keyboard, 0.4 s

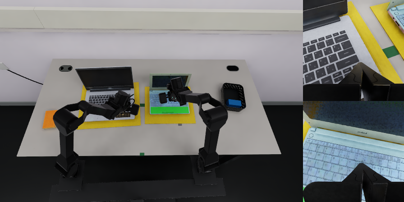R 146 926 580, -14 82 56, 97 0 24, 0. L -129 941 523, 24 74 63, 94 -3 -33, 0. Camera 1000, 2 86 50, 100 -2 0

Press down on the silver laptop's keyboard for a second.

R> a6 f16 s4 k1 L> a91 f5 w23 k6 q9 j2
